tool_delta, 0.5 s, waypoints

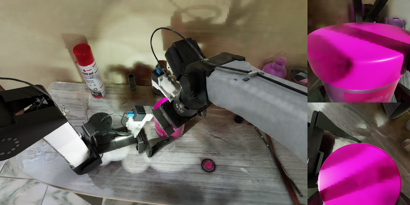R 40 496 302, -21 95 25, 79 1 62, 91. L 5 562 311, 93 10 34, 34 -1 -94, 92. Camera 595, -3 82 57, 100 4 0

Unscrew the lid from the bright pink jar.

R500500500500500500456 L500500500500501500449
